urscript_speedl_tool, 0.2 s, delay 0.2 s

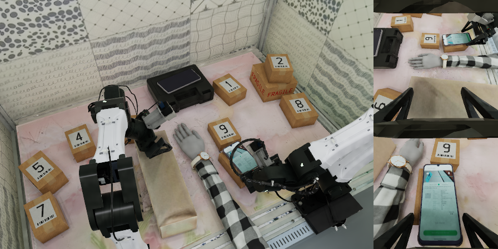R 221 846 477, -36 73 58, 85 0 53, 91. L -73 721 521, 63 72 28, 43 -2 -90, 91. Camera 909, 0 78 62, 100 0 0

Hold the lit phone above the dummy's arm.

speedl(in_tool([-0.004, 0.000, 0.002, 0.04, 0.00, 0.00]), a=5) # right
rq_move(12) # right
speedl(in_tool([0.000, 0.000, 0.000, 0.00, 0.00, 0.00]), a=5) # left
rq_move(0) # left
